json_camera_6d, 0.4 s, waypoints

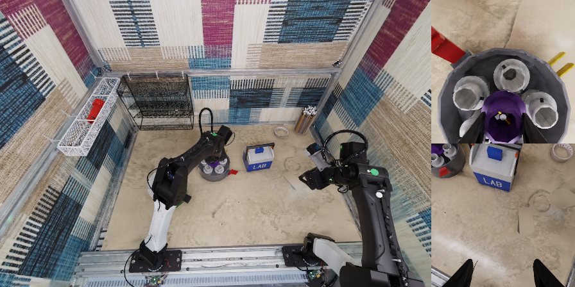R 357 120 722, -25 12 96, 89 -36 28, 66. L -10 78 961, -6 33 94, 97 -18 13, 41. Camera 882, -1 -63 -78
{"right": {"position": [0.357, 0.120, 0.722], "rotation": [-0.377, -0.926, 0.020, 0.892, -0.357, 0.277], "gripper": 0.066}, "left": {"position": [-0.010, 0.078, 0.961], "rotation": [-0.213, -0.928, 0.307, 0.975, -0.181, 0.130], "gripper": 0.041}}

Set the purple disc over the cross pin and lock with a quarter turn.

{"right": {"position": [0.358, 0.120, 0.723], "rotation": [-0.378, -0.925, 0.020, 0.892, -0.359, 0.276], "gripper": 0.067}, "left": {"position": [-0.011, 0.079, 0.961], "rotation": [-0.239, -0.926, 0.293, 0.967, -0.200, 0.157], "gripper": 0.026}}
